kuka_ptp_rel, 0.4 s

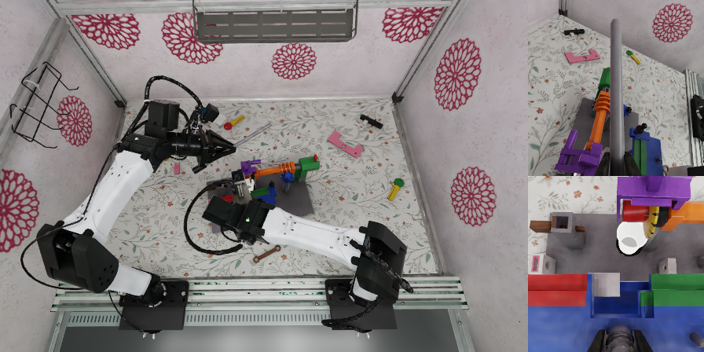R joints 67 101 80 -48 29 50, 228 31 159, 58 10 -81, 20 -98 2, 16. L joints -16 92 80 -34 55 20, 345 60 284, 16 -90 -42, -90 -31 32, 10. Camera -42 -35 905, 44 1 -90, -1 -100 -2

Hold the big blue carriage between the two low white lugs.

R: PTP_REL {A1 -0.04, A2 -0.26, A3 -0.56, A4 0.75, A5 -0.03, A6 -0.47}
R: GRIP(0.0)
L: PTP_REL {A1 1.19, A2 0.93, A3 2.90, A4 -9.41, A5 -4.75, A6 14.88}
L: GRIP(0.0)
